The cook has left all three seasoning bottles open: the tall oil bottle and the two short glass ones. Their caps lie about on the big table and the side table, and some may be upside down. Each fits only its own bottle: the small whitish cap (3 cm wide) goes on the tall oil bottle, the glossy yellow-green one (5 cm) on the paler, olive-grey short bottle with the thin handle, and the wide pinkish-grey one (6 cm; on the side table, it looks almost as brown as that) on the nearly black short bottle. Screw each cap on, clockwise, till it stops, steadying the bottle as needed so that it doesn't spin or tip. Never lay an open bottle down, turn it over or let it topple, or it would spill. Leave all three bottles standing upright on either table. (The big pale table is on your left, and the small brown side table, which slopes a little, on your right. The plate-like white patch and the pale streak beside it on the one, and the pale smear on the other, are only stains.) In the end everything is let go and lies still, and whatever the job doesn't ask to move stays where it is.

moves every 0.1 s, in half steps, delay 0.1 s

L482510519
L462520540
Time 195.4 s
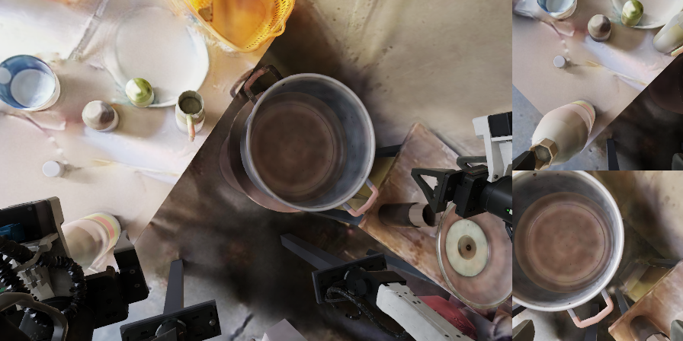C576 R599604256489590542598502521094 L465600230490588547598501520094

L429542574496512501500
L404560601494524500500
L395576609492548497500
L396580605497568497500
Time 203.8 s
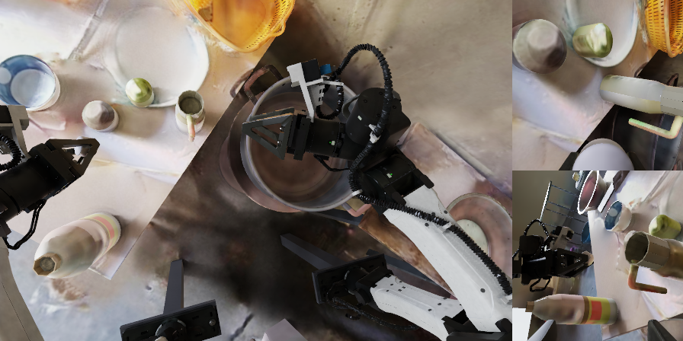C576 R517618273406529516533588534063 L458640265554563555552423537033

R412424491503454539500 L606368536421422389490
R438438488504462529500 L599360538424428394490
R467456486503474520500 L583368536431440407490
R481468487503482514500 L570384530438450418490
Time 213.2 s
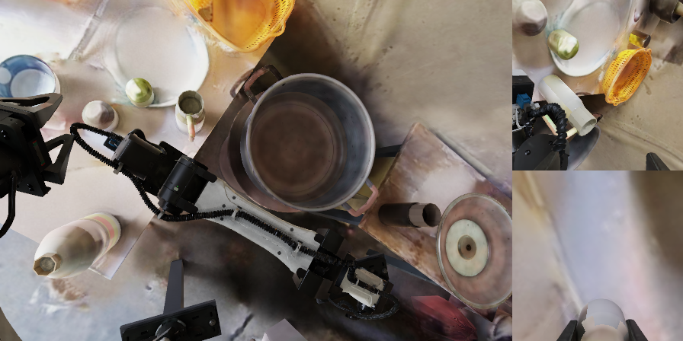C576 R478676258472595517550500586033 L455612271535568565499432573059

R506512494
R504510495 L503500497
R503510497
R504510495
R503510497
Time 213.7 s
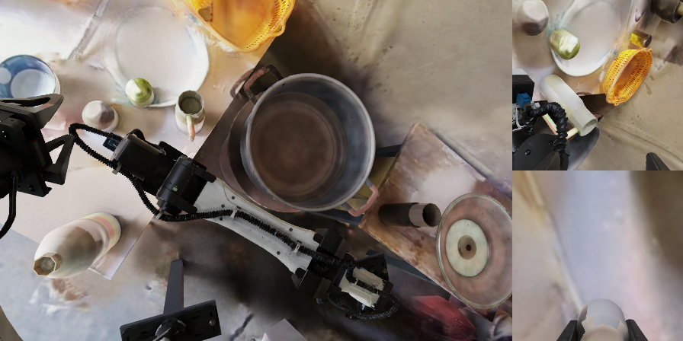C576 R478676258472595517550499587033 L455613271535568564499432573059

R503510497 L501496498
R503510497 L501496498
R503510497 L501496498
R503510497 L503496499
R503508497 L503496499
R503508497
R503508497
R503508497
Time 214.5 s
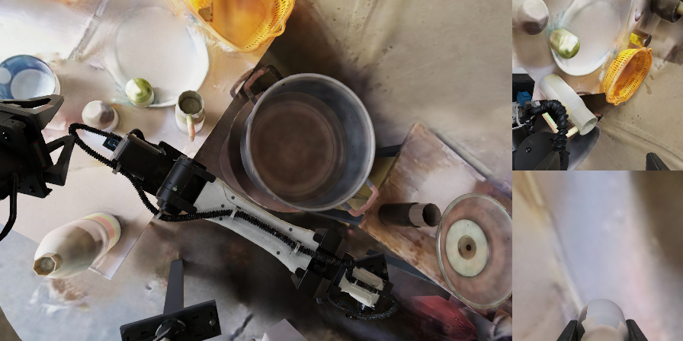C576 R477676258472595517550499587033 L456613270535568564499432573059

R503508497
R503504499498500499530
R500500500500500500530
R503492499500500500526
R500470500
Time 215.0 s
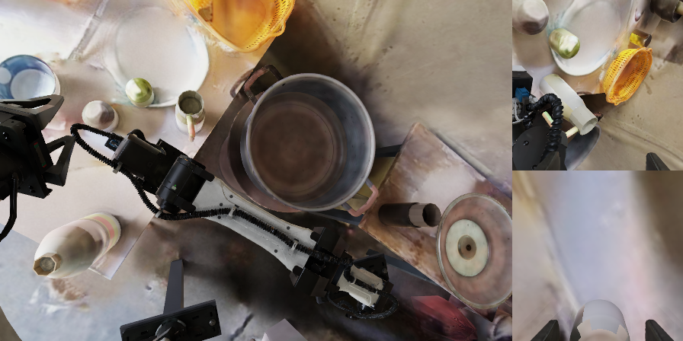C576 R478678258474595516550499586060 L456613270535568564499432573059

R506448496
R512428491
R520402486 L500518500495506507500
R528376482 L501536498491512514500
R520348467511496521500 L502572494482526527500
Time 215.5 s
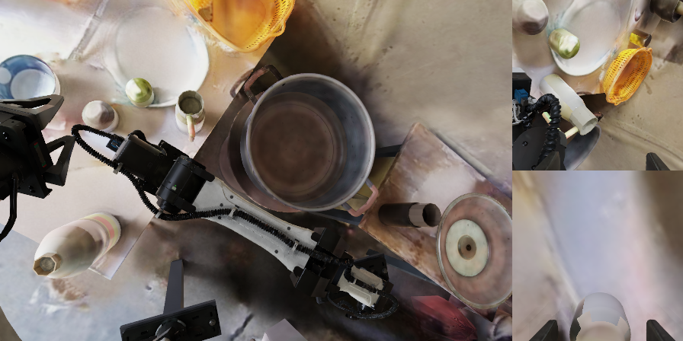C576 R480678256477596514550499586061 L456613270535568564500431573059

R504322459521492542500 L503606491471536539500
R476306438537484573500 L508638484463546544500
R429294436551480606500 L508658477455552548500
R409298429555476624500 L519658466453556549500
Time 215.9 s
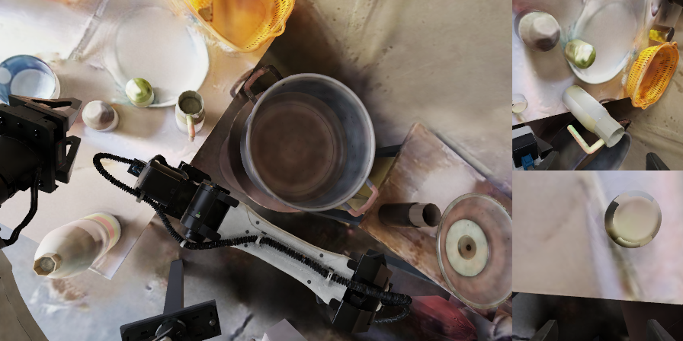C576 R492672243476596513546499589061 L458621271531577555524437574059

R390298433555474635500 L528648459454560551500
R386296438552476640533 L541632451454564551500
R390286435548476643533 L549622447454566551500
R393286438542478636517 L549612446454566549500
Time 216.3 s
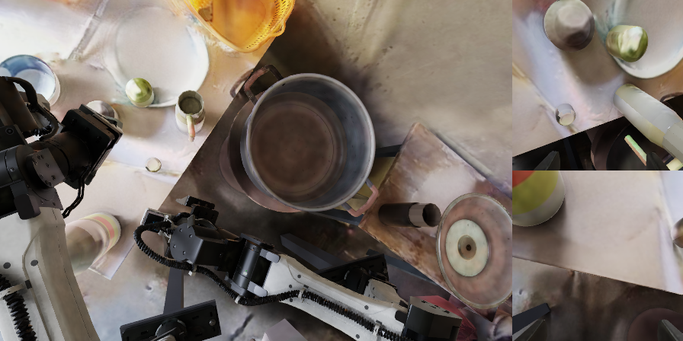C576 R488667227441578522534499594085 L465639268524591534559459570059

R394284440537480633500 L546610442453566547500
R406290455530484617500 L534596446457558542500
R421304471523490600500 L524584451460550539500
R445334493517494576500 L509568458468538531500
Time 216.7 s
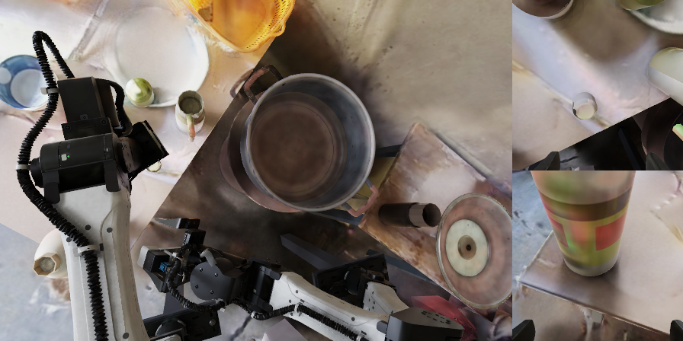C576 R477659216415548522525499597093 L477650263512598515584482550059

R467360503513498558500 L500556466472528526500
R480372508510500548500 L489544473477516517500
R485384507508500541500 L485538477478510513500
R489392507508500537500 L485536477480506510500
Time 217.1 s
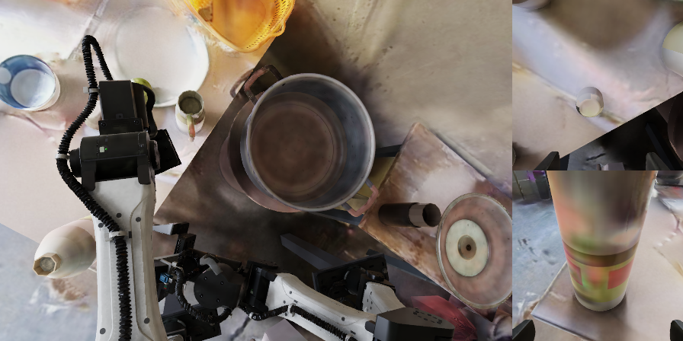C576 R473653215409535522523499597093 L479654260505600508592492540059

R490396505507500534500 L487534478480504508500
R492402505506500532500 L489532479482502508500
R492408505506500530500 L489532479482502508500
R494418504506500525500 L490528480483502507500
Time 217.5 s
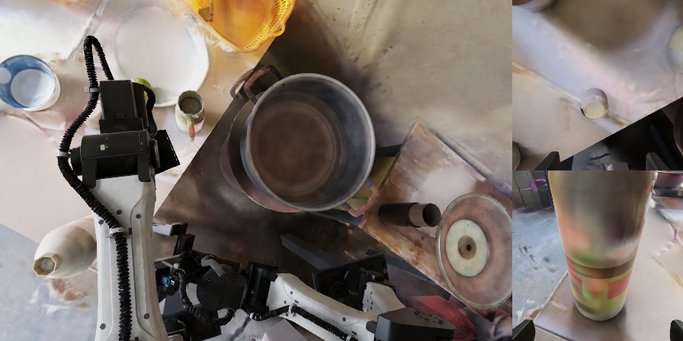C576 R472649215407529522523499597093 L478655260503600506592495539059

R495440502504498518500 L496518482486502503500
R497470501500498511500 L499506485491502501500
R498494499 L502498490
R499506497 L502496494
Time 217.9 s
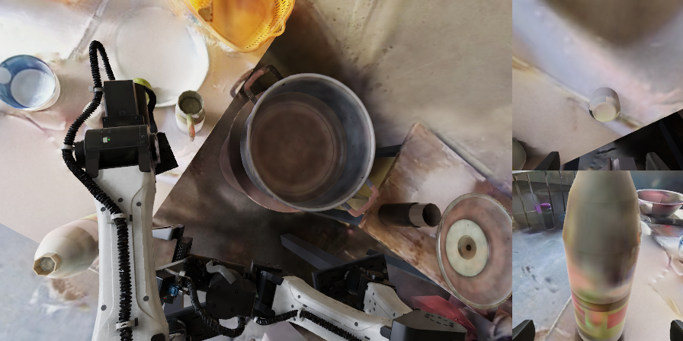C576 R471639215404519522523500597093 L477659258500600500592499538059

R500510500 L503496497
R500510500 L503496499
R500510500 L502496501
R500510500
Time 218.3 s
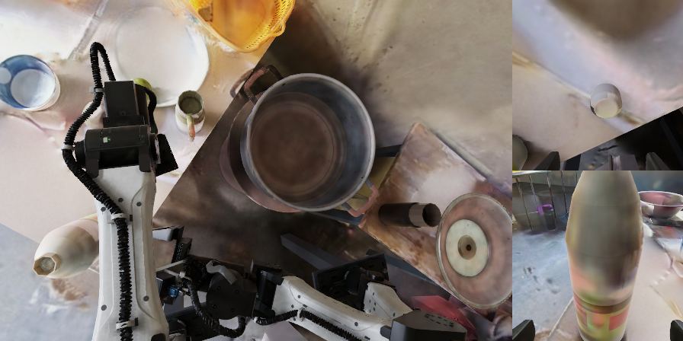C576 R471639215404518522522500598093 L477659257501600499593500538059

R499510502 L501496503
R499510502
R499508502
R499510502 L501496503
R499508502
R499508502
R478510507500502500500 L504516501
R455512513501502503500 L506534502
R424510522504502508500 L506558502
R406498525504502512500 L503574510
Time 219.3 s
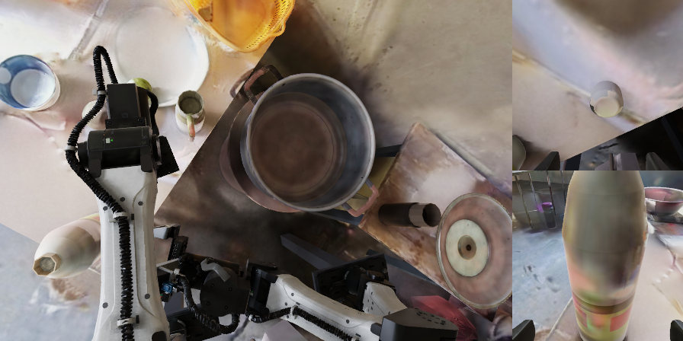C576 R468642216404520522522500598093 L478661256501600497593500537059

R404488525505502517500 L500580517506498500500
R408482524506502519500 L498584523508498501500
R429484521505502517500 L498574523508498501500
R443486518504502512500 L498560523508498501500
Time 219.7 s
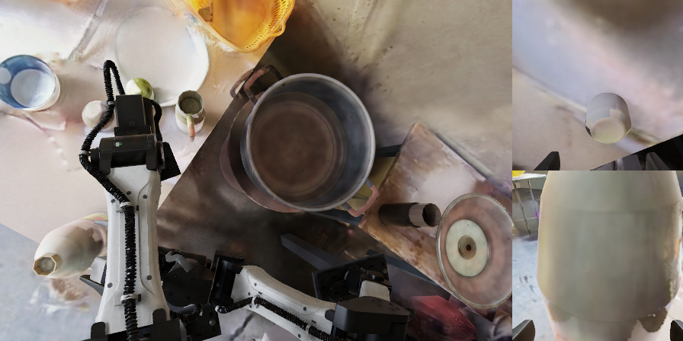C576 R453644219403514522522500598093 L479671254501600496593501537059

R466486511503502510500 L498538523508498501500
R480484508504502508500 L499526521508498501500
R490488505 L499522515506498500500
R492490505 L498520510
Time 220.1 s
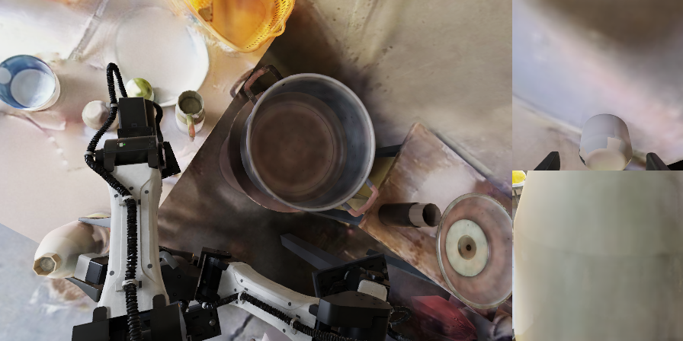C576 R449643220403512522522500598093 L478675256501600498593500537059

R492490505 L498518510
R492490505 L498518510
R492492505 L500516506
R494494504 L499514502
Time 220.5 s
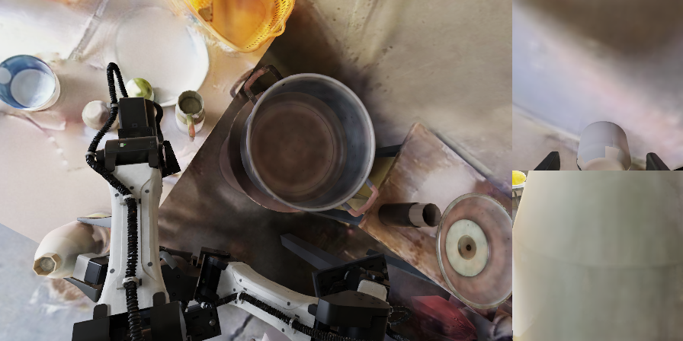C576 R448643220403510522522500598093 L478676257500600500593500537059

R499496504 L499506502
hold
hold
hold
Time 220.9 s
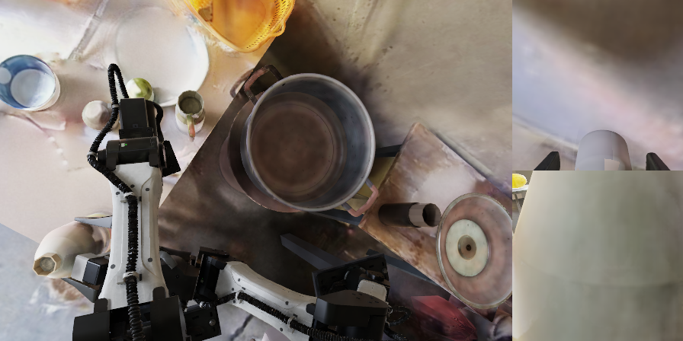C576 R448642220403509522522500598093 L478677257500600500593500537059

hold
R500500500500500500460 L500500500498498499460
R500500500500500500460 L500500500498498499460
R500500500500500500460 L500498500498498499460
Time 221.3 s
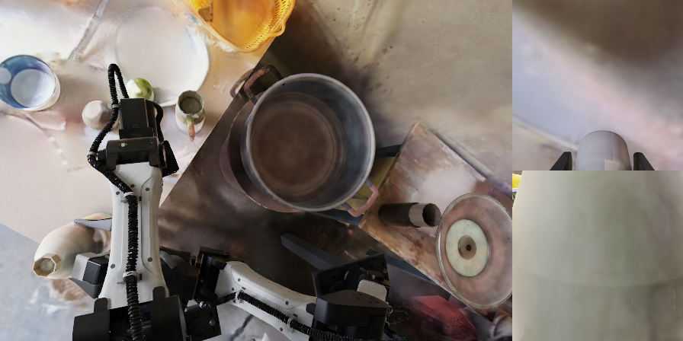C576 R448642221403509523523500597082 L478677257500600500593500537037

R500500500500500500460 L500496500500498500469
R500500500500500500460 L500496500500498500469
L500496500500500500469
R500480500 L500480500
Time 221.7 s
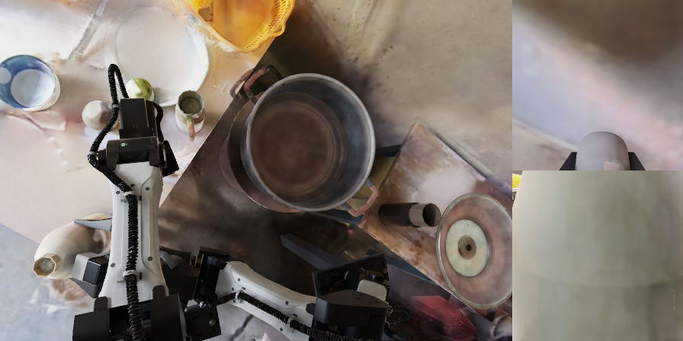C576 R448642221403509523523500597082 L478678257500600500593500538032

R500460500 L500462500
R508442501 L504436499
R516422502 L508414501
R566420507500504500490 L519392500
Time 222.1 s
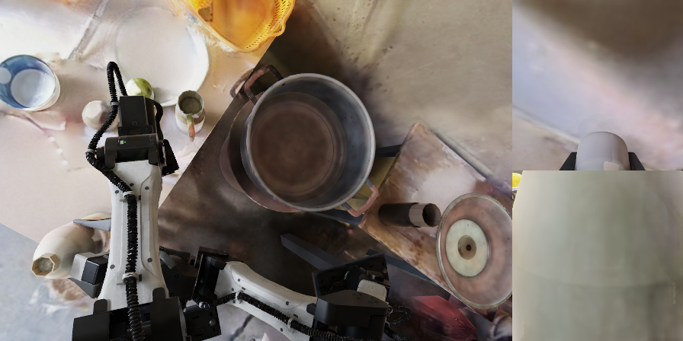C576 R448642221403510523523500597082 L478675257501600499592500538032

R612418513501510503490 L530374500
R650420520502530507490 L539360497504484499490
R656422529502548511490 L541354493506466500490
R654424534503562516490 L539358486504450499490
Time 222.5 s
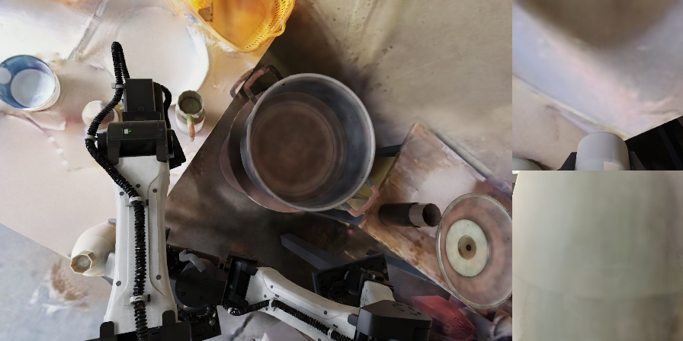C576 R464641221406519528528500596082 L483661261500600500591500541032

R654428539506570519490 L538362482503444499490
R656438539505574521490 L537362479503440499490
R658448544506578524490 L536364477503438497490
R641462564509580529490 L538370471510438495490
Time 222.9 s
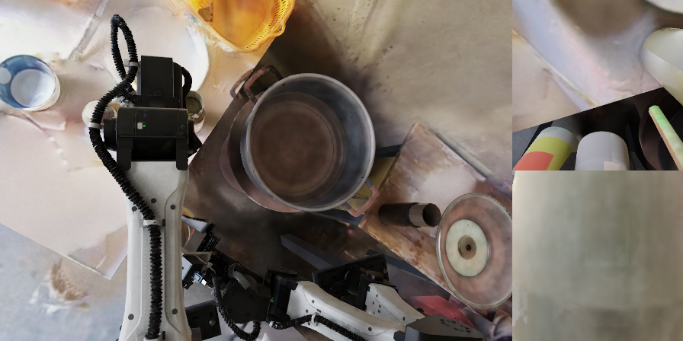C576 R488645225420525555555493583082 L488643263500600504578497563032

R621464578512580538490 L541380468518438492490
R587480583514578543490 L550390454521438489490
R564510581516576544490 L558382451529438485490
R545530557514568537490 L565402436523438485490
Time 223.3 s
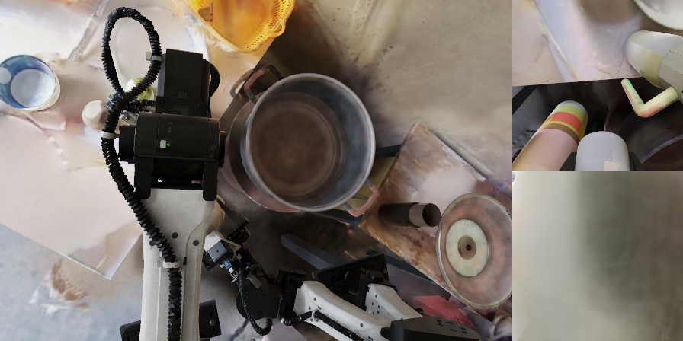C576 R503653234443522579579487561082 L495629261501599510557491582032

R534518542514562537490 L569432421512438485490
R516474527513550545490 L563480408494438487490
R508450518514540550490 L554512405483438489490
R505442508510528544490 L539520416481444493490
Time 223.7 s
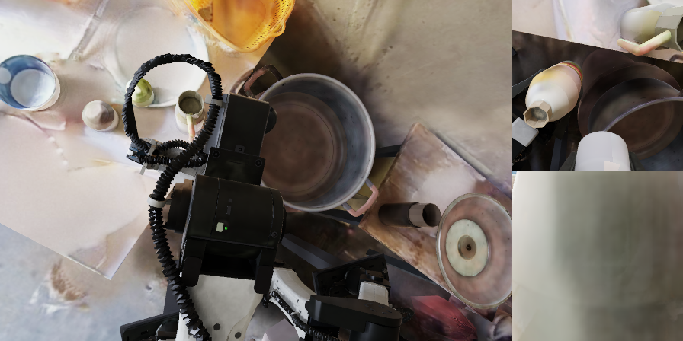C576 R508667240464518591590483539082 L507621252503599516532484593032

R508448503509520535490 L528514427487450495490
R508452501505514527490 L519500443492462497490
R506456500506512525490 L511490453497472497490
R503460499504510523490 L503484467501482498490
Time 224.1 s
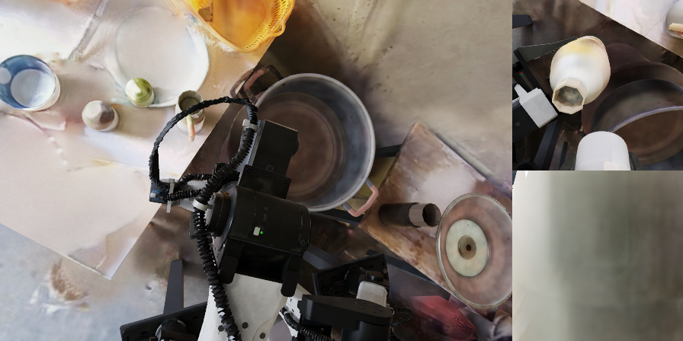C576 R509665241468513594594489533082 L513626243502600507510493599032

R503460499504508523490 L498486471501490498490
R501466498503506520490 L497484473
R501472498501504515490 L496484475
R498480499500502511490 L496484475
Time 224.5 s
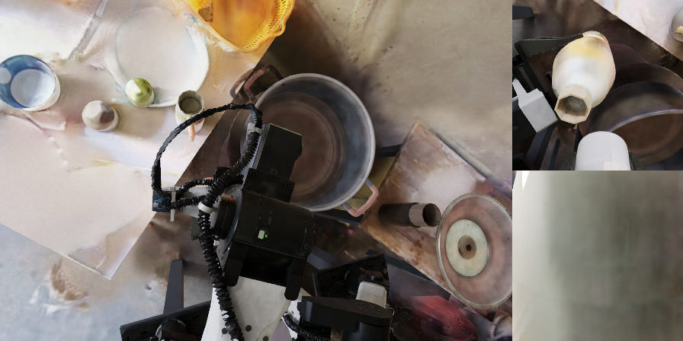C576 R509663241471509595595495530082 L514626242502600507504493600032

R496484499500500506490 L496484475
R496484501 L497484480
R496486501 L497490486
R496488501 L498500493
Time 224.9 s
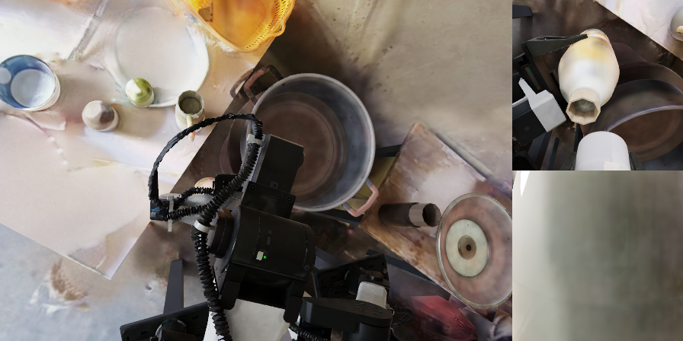C576 R509662241472508596596497528082 L513624240503600509503491600032

R496492499 L499504496
L501504498
hold
R498504499
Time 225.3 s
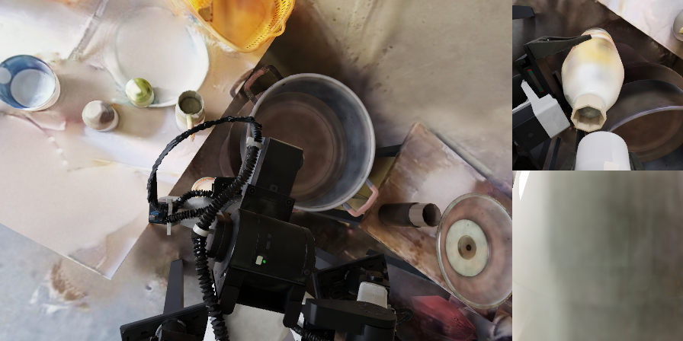C576 R509660241472508596596499528082 L513624239503600508503492600032

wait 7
L494504494499498502490
L486504486497496501490
L484508486497496501490
L485504488497496501490
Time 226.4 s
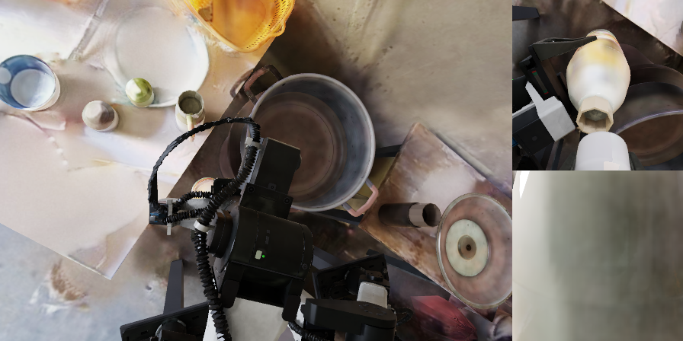C576 R509660241471508595596498529082 L513626238502600505504495600032

L489504494
L492504499499496502490
L493508502497496501490
L494508506497496501490
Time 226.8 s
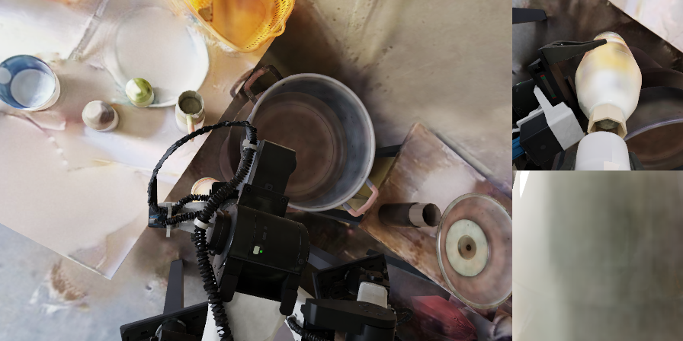C576 R509660241471508595596498529082 L512628236501600502504498600032

L494516506504496501490
L494524506509498499490
L494530511511498500490
R502490501502502507490 L495530513509498499490
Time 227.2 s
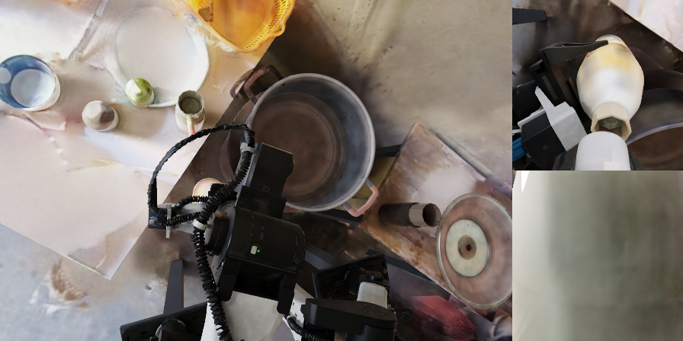C576 R509662241471510595595494530082 L512630235501600503504497600032

R501484503503502510490 L497534520506498500490
R501482503502504511490 L497542520
R501480503503504514490 L496538518
R499478502503504514490 L498534516
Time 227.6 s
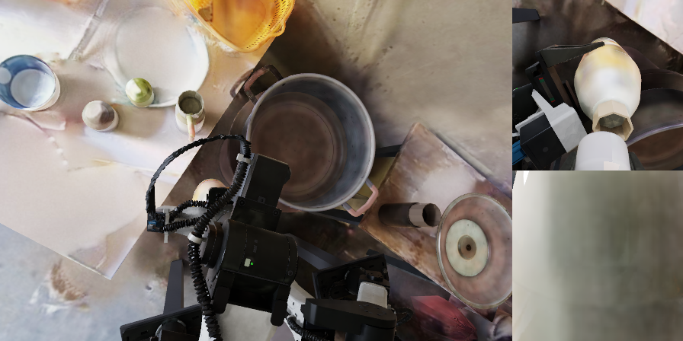C576 R509664241470512595595491531082 L511631235501600507504493600032

R499476504505504517490 L501532515
R499476504503504516490 L504530512
R497480501503502514490 L508530507495498496490
L505524504492498497490
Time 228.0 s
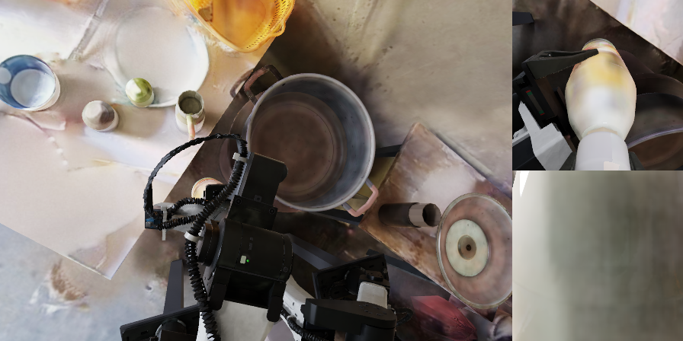C576 R509660241471508595596498530082 L511633237500600509503491600033

R502506501 L501520504
R502506501 L501520503
R502506501 L503520503
R502506501 L503520503
R502506501 L503520503
R502504501 L503520503
R502504501 L503520503
R500504500 L503520503
R500504500 L503520503
R500504500 L501520503
R500504500 L501520503
L503518503
L503518503
L503518503
L501518503495532502490
L502518501496564505490
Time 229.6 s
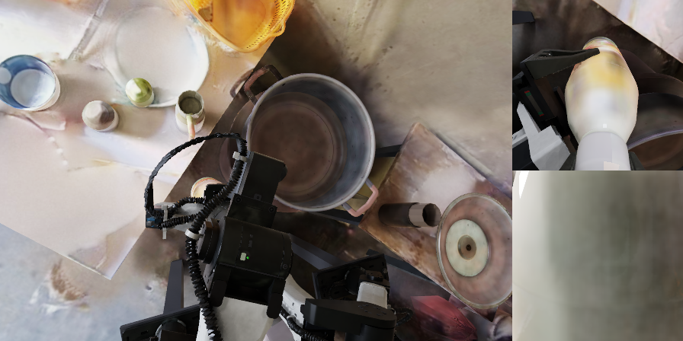C576 R509660241471508595596498529082 L511633237501600509503491600032

L502518501495590507490
L500518500495606507490
L500516500497614509490
L500516500497616509490
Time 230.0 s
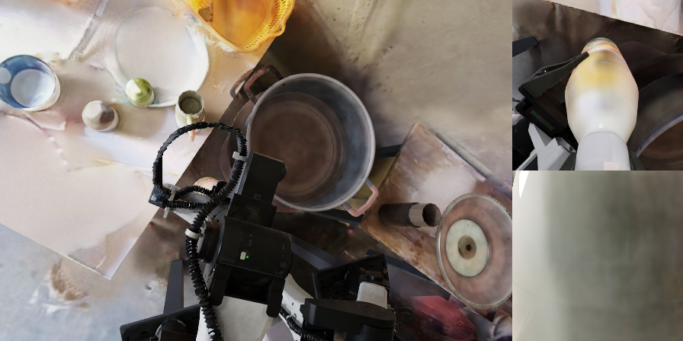C576 R509660241471508596596498529082 L511634237501600508540492591032

L500514500497586508490
L497510501496554505490
L499508502497530503490
L499508502497516501490
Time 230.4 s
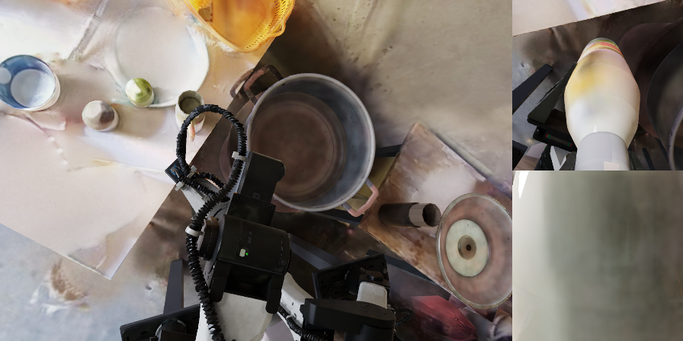C576 R509660241471508596596499529082 L511634236501600507572494570032

L499506502497510501490
L499506502497506501490
L500506500
L502506501
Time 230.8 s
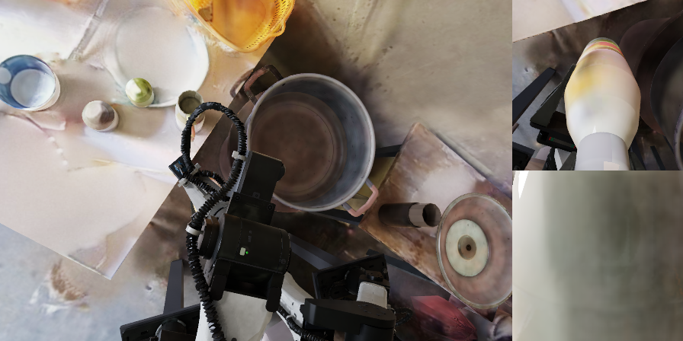C576 R509660241471508596596499529082 L511635236500600507575495566032

L501506503
L499504502
L499504502
L499504502
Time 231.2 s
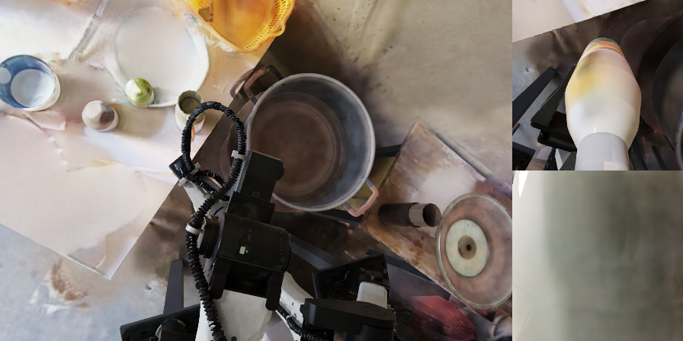C576 R509661241471508596596498529082 L511635236500600507576496565032

L501504503
L501504503
L501504503
L499504502
hold
L499504502499536502490
L500504500501570504490
L498504499500600506490
L498502499500616506490
L496502501502622507490
